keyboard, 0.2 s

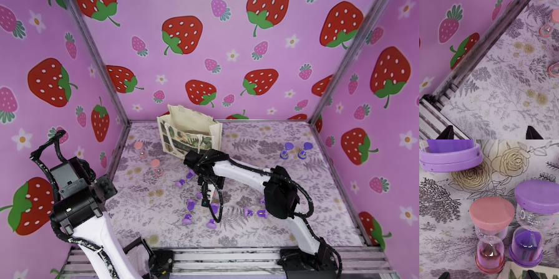R 12 797 407, 9 97 22, -97 4 22, 61. L -357 580 270, -38 78 50, 79 -1 61, 61. Camera 880, 0 77 64, 100 0 0

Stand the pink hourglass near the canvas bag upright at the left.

R> f7 x18
